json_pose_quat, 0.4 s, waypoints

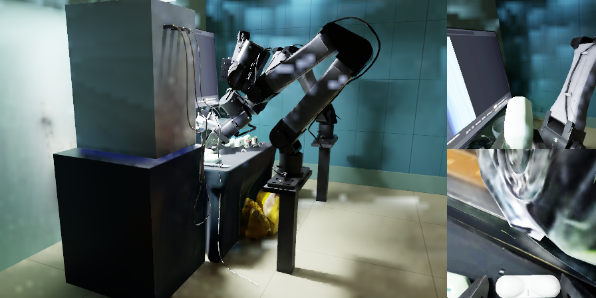R 358 114 14, 71 33 -63, 41 -91 -1, 66. L 214 158 294, 37 -91 19, -90 -40 -14, 20. Camera -209 1203 270, 40 -89 -21, -91 -41 0
{"right": {"position": [0.358, 0.114, 0.014], "rotation": [0.095, -0.882, -0.190, -0.420], "gripper": 0.066}, "left": {"position": [0.214, 0.158, 0.294], "rotation": [0.383, 0.500, -0.391, 0.671], "gripper": 0.020}}

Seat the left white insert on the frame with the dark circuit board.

{"right": {"position": [0.356, 0.111, 0.013], "rotation": [0.092, -0.883, -0.192, -0.418], "gripper": 0.055}, "left": {"gripper": 0.009}}
